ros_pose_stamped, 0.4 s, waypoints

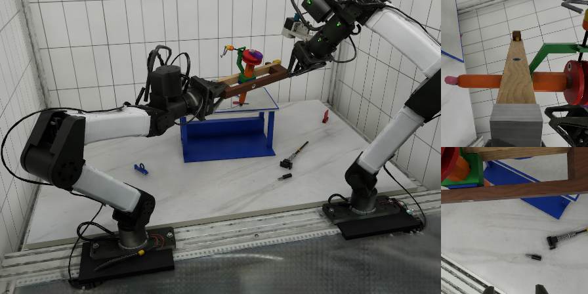R 181 -151 346, 50 38 -78, 47 -87 -13, 28. L 204 38 303, 52 -85 1, -21 -12 97, 24. Camera -759 259 685, 85 -19 -49, -22 -98 0
right_pose: {position: {x: 0.1813, y: -0.1509, z: 0.3458}, orientation: {x: -0.919, y: -0.212, z: -0.301, w: 0.138}}
right_gripper: {position: 0.0276}
left_pose: {position: {x: 0.2043, y: 0.0381, z: 0.3034}, orientation: {x: 0.697, y: 0.104, z: 0.274, w: 0.654}}
left_gripper: {position: 0.0239}

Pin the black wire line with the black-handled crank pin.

right_pose: {position: {x: 0.1594, y: -0.1810, z: 0.2742}, orientation: {x: -0.968, y: 0.001, z: -0.205, w: 0.144}}
right_gripper: {position: 0.0280}
left_pose: {position: {x: 0.2041, y: 0.0379, z: 0.3034}, orientation: {x: 0.698, y: 0.104, z: 0.275, w: 0.654}}
left_gripper: {position: 0.0000}
